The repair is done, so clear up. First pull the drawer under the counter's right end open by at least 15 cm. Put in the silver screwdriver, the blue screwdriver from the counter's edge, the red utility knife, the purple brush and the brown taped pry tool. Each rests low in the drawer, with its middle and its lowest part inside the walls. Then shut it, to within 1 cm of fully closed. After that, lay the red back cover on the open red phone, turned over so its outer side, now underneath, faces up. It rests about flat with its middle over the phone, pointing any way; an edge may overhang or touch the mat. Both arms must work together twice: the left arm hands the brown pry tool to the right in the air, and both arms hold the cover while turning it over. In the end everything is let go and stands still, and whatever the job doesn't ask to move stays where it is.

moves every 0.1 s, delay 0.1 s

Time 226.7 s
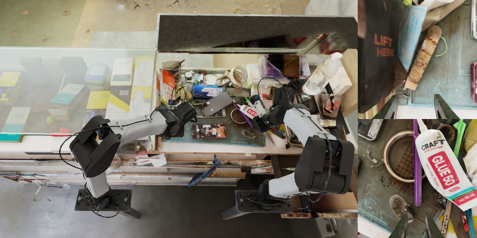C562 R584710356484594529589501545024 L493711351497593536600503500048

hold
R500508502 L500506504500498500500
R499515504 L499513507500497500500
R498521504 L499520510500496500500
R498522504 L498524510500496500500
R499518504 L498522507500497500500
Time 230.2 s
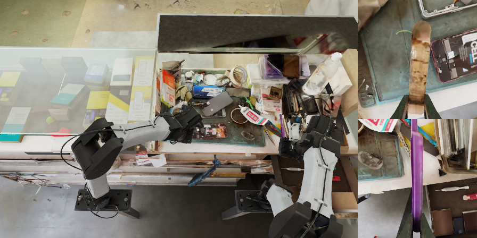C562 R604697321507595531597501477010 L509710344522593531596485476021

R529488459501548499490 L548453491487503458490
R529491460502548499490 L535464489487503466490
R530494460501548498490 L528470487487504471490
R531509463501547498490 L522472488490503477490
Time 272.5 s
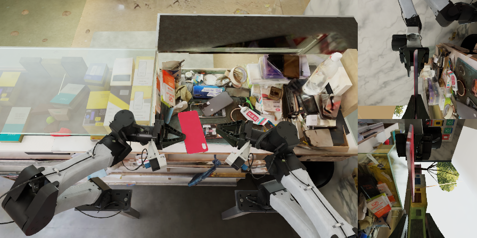C562 R532657329406500535500400501024 L506660319600501493498600498004

R558503564496546500500 L519520517495473506497
R563503558496545500500 L520521523494468507497
R566502551496543500500 L520524528493465508497
R559499539497537500500 L519528532492463509497
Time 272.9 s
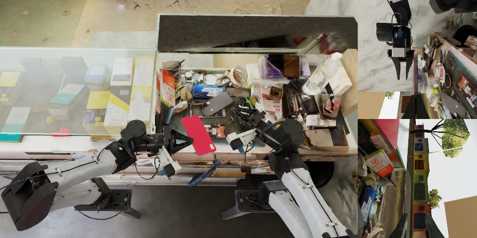C562 R548659347430503571501400505024 L513668320599510513491599490004

R552496529498531500500 L518529533491461510497
R541493521499524500500 L519527535492460509497
R534491516500520500500 L521519537493458507497
R522490511501513500500 L526517541494456504497
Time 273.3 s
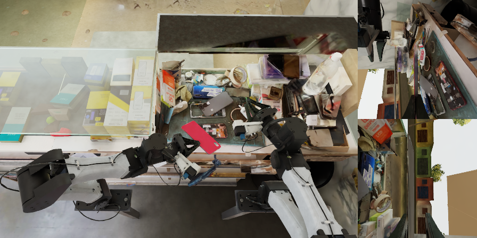C562 R562661355454506588502400508024 L520684325586530540480594474004

R514489508501508500500 L528520543495454503497
R509489505501505500500 L528525545496454501497
R507489504502504500500 L527525546498456498497
R505489504502503500500 L525518543501461495497
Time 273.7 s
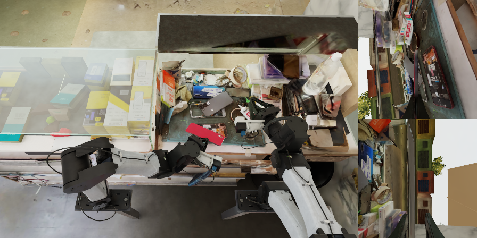C562 R565661357460507591502400509024 L529699335559543568482589459004

R505489503502502500500 L523514537502467493497
R504490503 L519504528503475492497
R502494502 L516499520504482492497
L511492512504489493497
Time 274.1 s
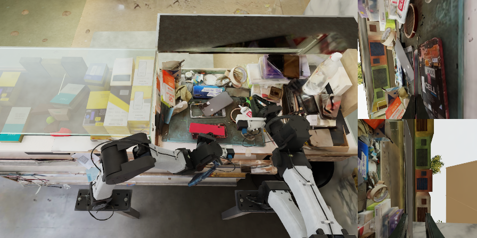C562 R567659358462506592502400507024 L535709345536544582495589455004

L508489506503493495497
L508488503503496496497
L509488502502498496497
L509489501502499496497
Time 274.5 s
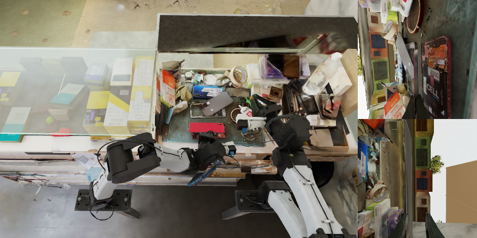C562 R567658358462506592502400507024 L535709347531542585499590456004

L509490501502499496497
L508491501502499497497
L505495501
L502497501
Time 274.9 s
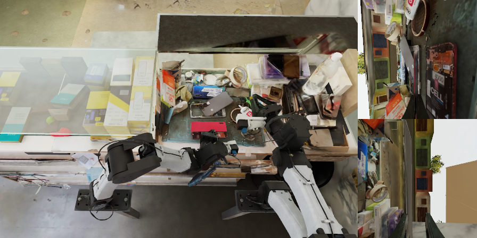C562 R567658358462506592502400507024 L537707348531540586502590457004

hold
hold
hold
L501506500
L501512500
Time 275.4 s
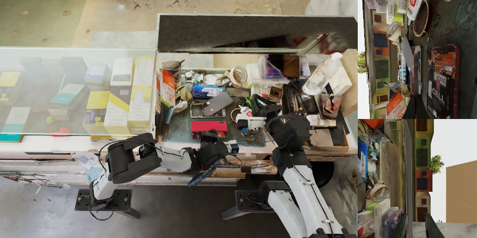C562 R567658358462506592502400507024 L537707348531539587503591458004

L500519499
L498521499
L497519499499500502514
L496516499499500502506
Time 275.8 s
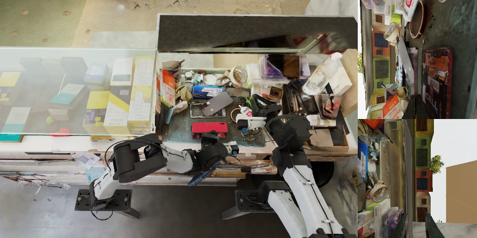C562 R567658358462506592502400507024 L538711348532538587504591458005

L496514499499500502507
L496514499
L495512499
L495509498
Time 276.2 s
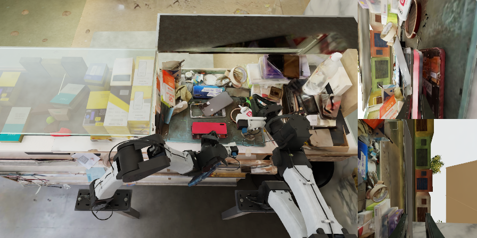C562 R567658358462506592502400507024 L539714348532539587504591458013

L495506498
L495506498
L495506498
L495506498
L495506498
L495506499
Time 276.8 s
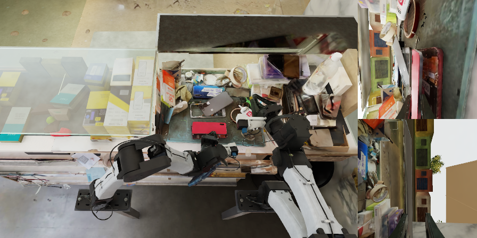C562 R567658358462506592502400507024 L539714348532539587504591458013

L496505499
L497503499
L499502500
hold
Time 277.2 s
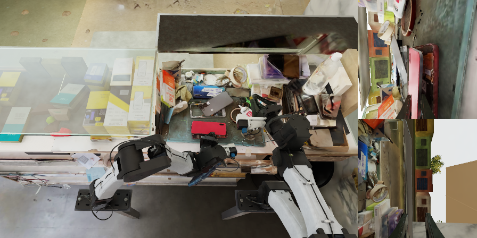C562 R567658358462506592502400507024 L538716348531540586503591458013

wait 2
L500501494
L500502488
L500500481
L499497478
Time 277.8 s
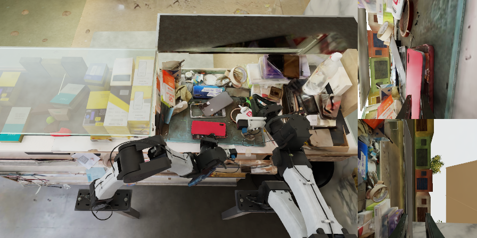C562 R567658358462506592502400507024 L538716345532540586502590457013

L497486476
L496473474
L490453476501498496513
L485439478502498493513
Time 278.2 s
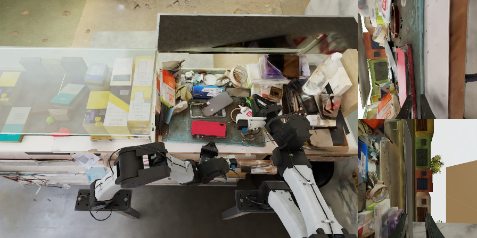C562 R567658358462506592502400507024 L537717336530543585495590456016

L481434484502497491516
L479438487502497492510
L482452491501497494509
L485463493501498495505
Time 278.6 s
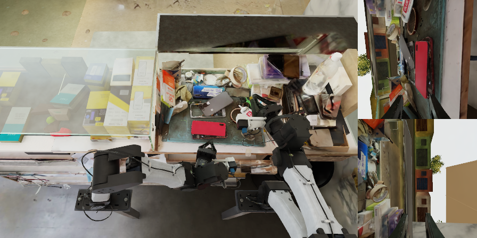C562 R567658358462506592502400507024 L531701329531542585498590457036

L491475497501498495500
L495482499501499496500
L497486500501499497500
L497487500
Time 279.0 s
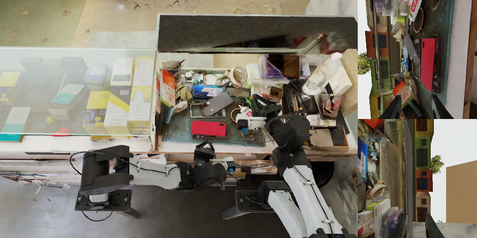C562 R567658358462506592502400507024 L529697328531541586500590457039

L497487500
L497487500
L498488501
L499493501
L499498500
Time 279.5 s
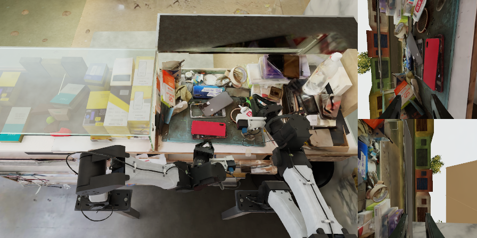C562 R567658358462506592502400507024 L529694328532540586502590457039

hold
hold
hold
hold
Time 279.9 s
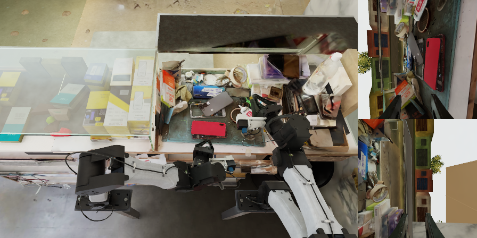C562 R567658358462506592502400507024 L528694328531539586502591458039

hold
hold
hold
hold
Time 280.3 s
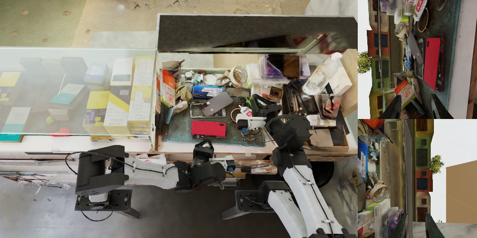C562 R567658358462506592502400507024 L528694328531539586502591458039

hold
hold
hold
hold
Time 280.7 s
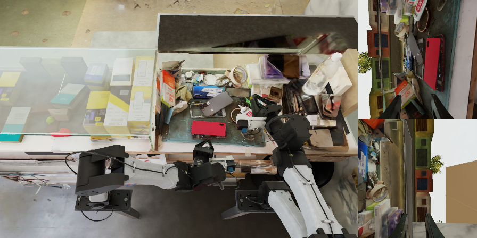C562 R567658358462506592502400507024 L528694328531539586502591458039

done
